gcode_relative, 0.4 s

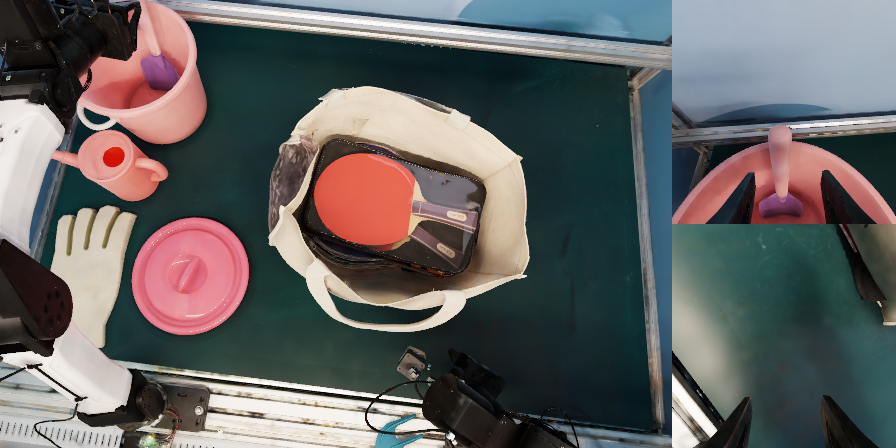R 117 -184 74, 41 16 -90, 84 -45 30, 51. L 600 391 239, 90 -8 -42, -8 -100 0, 49. Camera 150 7 803, 25 2 -97, 11 -99 1

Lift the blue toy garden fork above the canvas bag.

T1 G91 G1 X-39.9 Y37.1 Z1.2 A-5.6 B6.6 C12.5 S50.2
T2 G91 G1 X0.0 Y0.0 Z0.0 A0.0 B0.0 C0.0 S49.6
